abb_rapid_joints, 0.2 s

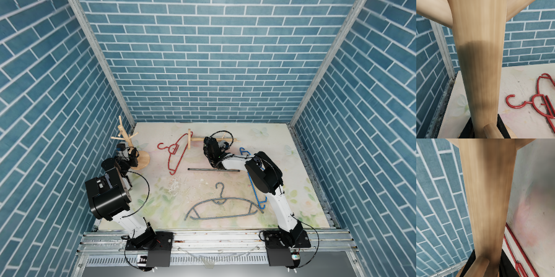R joints 42 133 88 23 27 109, 517 48 102, 92 20 -34, -36 6 -93, 21. L joints 34 98 32 58 39 6, 404 445 157, 99 -10 -12, -10 -99 -2, 21. Camera -124 65 892, 63 -2 -77, -2 -100 2
T_ROB_R: MoveAbsJ [41.9,132.6,87.6,23.2,27.4,108.7], vmax, fine, tool0;
T_ROB_R: g_MoveTo 20.6;
T_ROB_L: MoveAbsJ [33.6,98.3,31.7,58.2,38.6,6.0], vmax, fine, tool0;
T_ROB_L: g_MoveTo 20.6;

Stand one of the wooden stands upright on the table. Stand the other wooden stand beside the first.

T_ROB_R: MoveAbsJ [40.3,130.2,84.2,25.2,26.1,102.6], vmax, fine, tool0;
T_ROB_R: g_MoveTo 0.0;
T_ROB_L: MoveAbsJ [28.6,96.2,30.7,57.0,34.0,4.9], vmax, fine, tool0;
T_ROB_L: g_MoveTo 0.0;
